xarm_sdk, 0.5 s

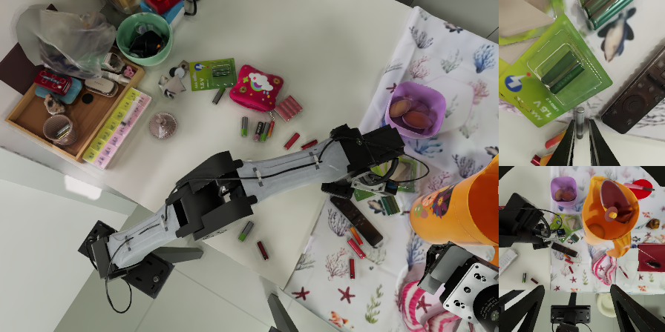R 276 -275 303, 45 1 -89, 1 -100 -1, 92. L 399 -112 14, 10 -17 -98, -98 -19 -7, 20. Camera 155 -8 758, 22 13 -97, 49 -87 0
right.set_servo_cartesian([276.4, -274.9, 303.5, -179.4, -27.0, 0.4])
right.set_gripper_position(847)
left.set_servo_cartesian([399.0, -112.1, 14.5, -175.9, -10.5, -80.1])
left.set_gripper_position(187)

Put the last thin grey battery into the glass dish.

right.set_servo_cartesian([276.4, -274.9, 303.4, -179.3, -27.0, 0.5])
right.set_gripper_position(849)
left.set_servo_cartesian([399.3, -111.7, 16.9, -176.0, -10.6, -80.0])
left.set_gripper_position(0)
